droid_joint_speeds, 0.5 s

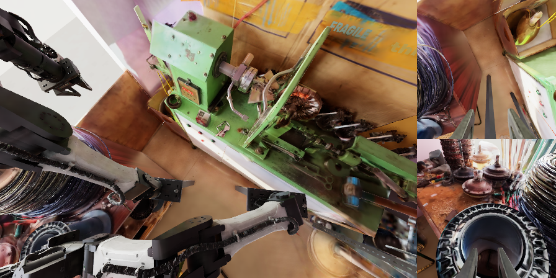R joints 106 154 128 5 0 0, -204 472 212, -26 90 -35, 96 28 0, 24. L joints 40 112 110 -80 0 0, 308 485 284, 11 8 -99, 64 -77 0, 39. Camera 57 -2 666, 28 8 -96, 10 -99 -5

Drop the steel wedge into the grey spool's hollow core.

[0.00, -0.28, -0.12, -0.03, 0.00, 0.00, 0.74, 0.00, 0.00, 0.00, 0.00, 0.00, 0.00, 0.59]
